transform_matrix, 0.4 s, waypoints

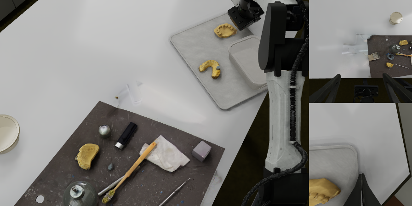R 288 -726 14, 5 -41 -91, -50 -80 33, 1. L 271 271 314, 47 2 -88, 4 -100 0, 94. Camera 119 76 776, 28 -44 -85, -84 -53 0
right matrix: 0.866 -0.498 0.051 0.288 -0.437 -0.801 -0.409 -0.726 0.244 0.332 -0.911 0.014; gripper: 0.001
left matrix: 0.881 0.035 0.472 0.271 0.031 -0.999 0.016 0.271 0.473 0.001 -0.881 0.314; gripper: 0.094

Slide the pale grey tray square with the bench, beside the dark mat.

right matrix: 0.920 -0.388 0.045 0.311 -0.351 -0.871 -0.343 -0.697 0.172 0.300 -0.938 0.006; gripper: 0.002
left matrix: 0.881 0.035 0.473 0.270 0.031 -0.999 0.016 0.270 0.473 0.001 -0.881 0.314
